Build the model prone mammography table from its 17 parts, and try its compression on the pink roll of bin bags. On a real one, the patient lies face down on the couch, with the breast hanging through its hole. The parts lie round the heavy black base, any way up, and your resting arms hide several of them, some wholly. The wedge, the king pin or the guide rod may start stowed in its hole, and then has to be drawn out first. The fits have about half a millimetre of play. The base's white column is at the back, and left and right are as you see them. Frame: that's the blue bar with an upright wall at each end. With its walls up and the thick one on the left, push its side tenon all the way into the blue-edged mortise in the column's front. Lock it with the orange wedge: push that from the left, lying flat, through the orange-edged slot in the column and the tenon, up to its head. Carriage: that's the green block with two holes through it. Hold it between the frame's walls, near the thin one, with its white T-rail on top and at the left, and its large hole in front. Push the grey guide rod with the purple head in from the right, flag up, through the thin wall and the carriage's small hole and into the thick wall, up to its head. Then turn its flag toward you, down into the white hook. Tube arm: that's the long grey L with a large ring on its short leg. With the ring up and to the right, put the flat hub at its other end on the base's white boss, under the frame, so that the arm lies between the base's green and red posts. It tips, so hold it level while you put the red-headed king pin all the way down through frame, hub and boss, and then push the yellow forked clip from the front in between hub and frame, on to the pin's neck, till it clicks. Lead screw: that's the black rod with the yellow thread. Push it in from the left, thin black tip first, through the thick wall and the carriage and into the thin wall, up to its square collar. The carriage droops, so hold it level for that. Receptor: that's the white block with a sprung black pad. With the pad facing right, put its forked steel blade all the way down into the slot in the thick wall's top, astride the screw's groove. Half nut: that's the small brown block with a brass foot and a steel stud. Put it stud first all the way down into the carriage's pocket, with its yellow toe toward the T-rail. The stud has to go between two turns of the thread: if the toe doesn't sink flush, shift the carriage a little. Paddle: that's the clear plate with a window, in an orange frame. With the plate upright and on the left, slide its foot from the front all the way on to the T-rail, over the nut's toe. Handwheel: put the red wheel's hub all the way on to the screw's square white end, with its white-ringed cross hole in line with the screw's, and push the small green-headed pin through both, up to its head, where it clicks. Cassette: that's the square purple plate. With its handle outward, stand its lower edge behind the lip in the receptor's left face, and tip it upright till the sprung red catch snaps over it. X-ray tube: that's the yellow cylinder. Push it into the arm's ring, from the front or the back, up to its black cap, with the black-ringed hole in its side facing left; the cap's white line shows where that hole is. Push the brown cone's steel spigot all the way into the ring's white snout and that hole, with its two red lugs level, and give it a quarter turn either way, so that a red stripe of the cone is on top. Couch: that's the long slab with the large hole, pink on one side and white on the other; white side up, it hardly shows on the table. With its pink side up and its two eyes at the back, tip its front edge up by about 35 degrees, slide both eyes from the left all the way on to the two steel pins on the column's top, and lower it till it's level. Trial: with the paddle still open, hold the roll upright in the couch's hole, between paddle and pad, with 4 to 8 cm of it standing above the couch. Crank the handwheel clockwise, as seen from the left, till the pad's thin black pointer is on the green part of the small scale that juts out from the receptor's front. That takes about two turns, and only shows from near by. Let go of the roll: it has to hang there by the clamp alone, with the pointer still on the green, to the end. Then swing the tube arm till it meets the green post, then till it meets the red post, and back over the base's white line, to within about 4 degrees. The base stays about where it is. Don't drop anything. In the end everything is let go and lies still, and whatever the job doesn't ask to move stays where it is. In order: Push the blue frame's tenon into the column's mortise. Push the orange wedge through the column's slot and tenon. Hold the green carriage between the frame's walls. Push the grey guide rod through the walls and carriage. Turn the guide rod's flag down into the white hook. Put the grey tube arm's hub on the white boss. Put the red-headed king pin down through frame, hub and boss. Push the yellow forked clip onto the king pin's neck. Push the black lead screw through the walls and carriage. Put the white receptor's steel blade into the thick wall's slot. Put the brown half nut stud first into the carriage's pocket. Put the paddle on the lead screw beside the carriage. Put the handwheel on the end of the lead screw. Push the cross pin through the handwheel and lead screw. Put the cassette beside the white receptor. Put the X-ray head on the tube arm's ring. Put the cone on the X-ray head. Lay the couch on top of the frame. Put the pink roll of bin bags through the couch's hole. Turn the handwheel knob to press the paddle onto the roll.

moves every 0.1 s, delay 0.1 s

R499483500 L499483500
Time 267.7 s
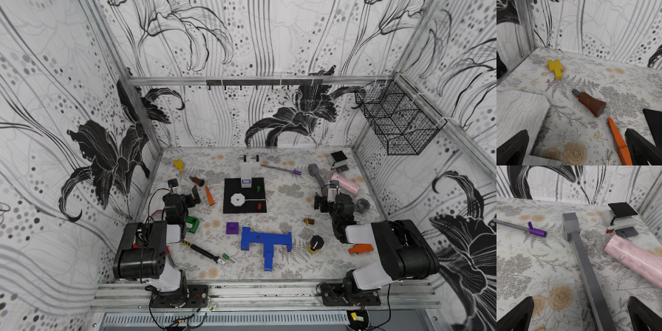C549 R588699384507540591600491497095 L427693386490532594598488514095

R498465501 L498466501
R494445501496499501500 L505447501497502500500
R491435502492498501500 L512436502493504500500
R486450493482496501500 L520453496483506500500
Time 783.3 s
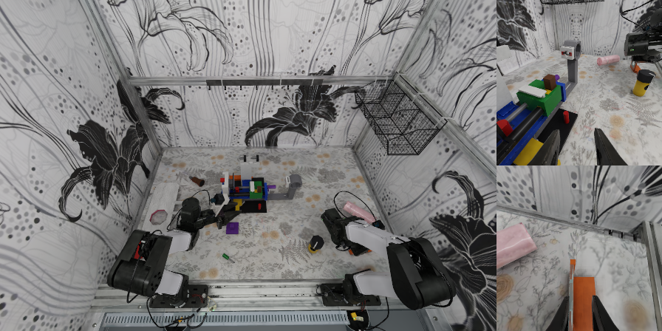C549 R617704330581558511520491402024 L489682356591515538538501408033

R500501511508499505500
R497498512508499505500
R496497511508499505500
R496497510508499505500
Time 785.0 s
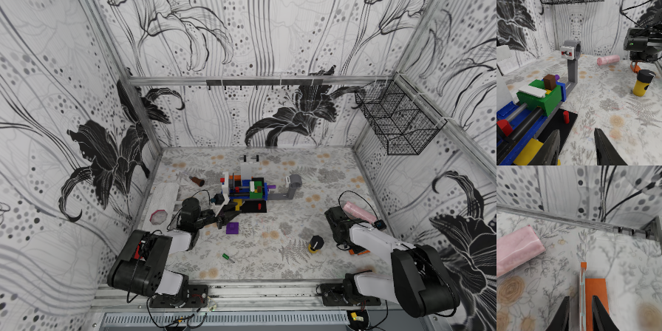C549 R618704333578560516521499402024 L489682356591515538538501408033

R515511501
R512510504
R509508508500497500500
R509507507
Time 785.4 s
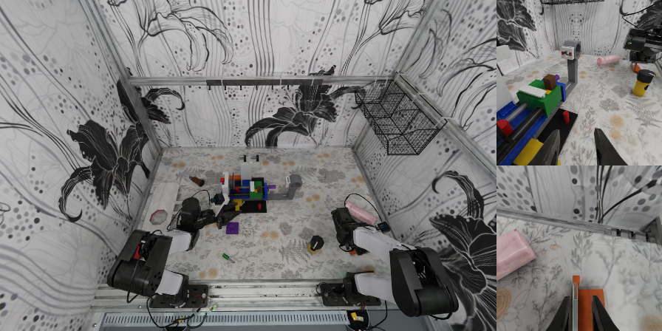C549 R623707332578560514519498402024 L489682356591515538538501408033

R507507507
R506508505
R506508504
R507508504
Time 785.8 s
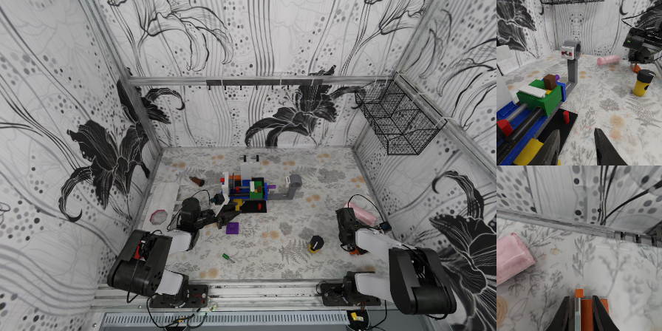C549 R625709333578560515520498402024 L489682356591515538538501408033

R506507503
R504506503
R502504502
R501503501499499500476
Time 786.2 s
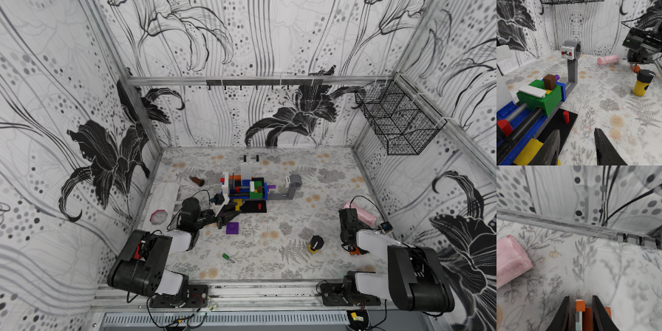C549 R627710334578560515520498402024 L489682356591515538538501408033

R500503500499499500476
R500504499499500500491
R501504499
R501503499
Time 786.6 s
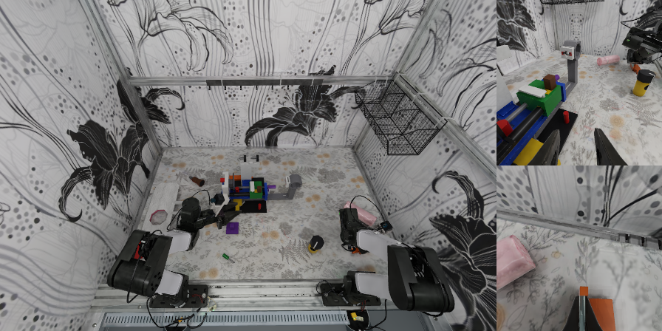C549 R627710334578560516521499402004 L489682356591515538538501408033

R500504498
R500504498
R500504498
R500504498
R500504498
R500504498
R500504498
R500504498
R500504498
R500504498
R500504498
R500504498
R500504498
R500504498
R500489501 L489497507500497500500
R500474504500500500497 L477495515500493500500
R500473505 L478494514500493500500
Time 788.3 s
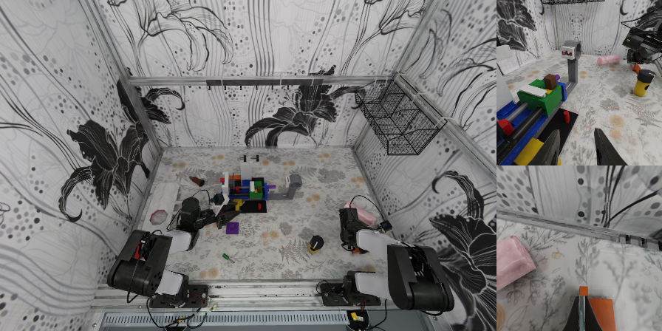C549 R627710334578560515521497402004 L488682357591515539540500408033

R496465511503498499497 L477491514501493500500
R491464511500496499497 L476487512502494500500
R488458513500495499497 L470486515502492500500
R481459519501492499497 L469486514502492500500
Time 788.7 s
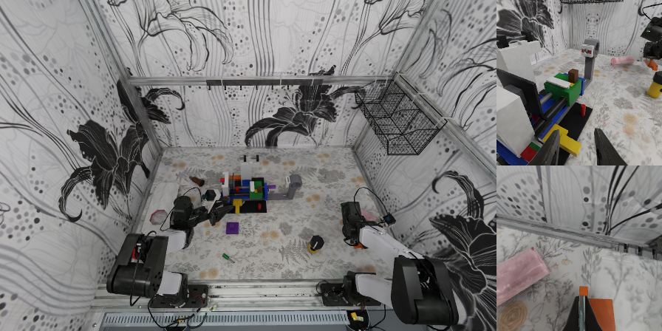C549 R626700338578560518524499403004 L479681362586516548549499413033

R476465520501491500497 L471487511501493500500
R473470521500490500497 L471487510501494501500
R482479514500494499497 L481489506501497501500
R479483515500494499497 L484490504501497501500
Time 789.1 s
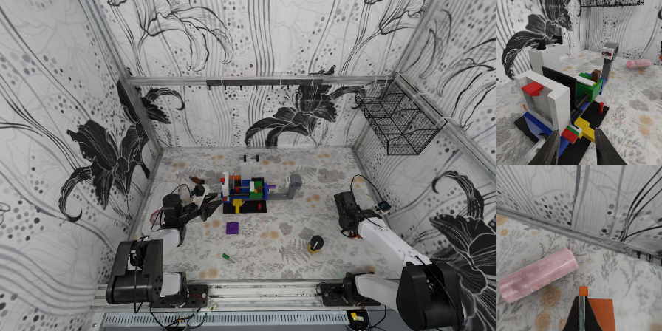C549 R619691345575560527534501406004 L470679366581516556557499418033

R474484516500492500497 L484492502501497500500
R467479523502490500497 L480490504501496500500
R477481518503494500497 L485490503502497500500
R475484516503494500497 L493491501
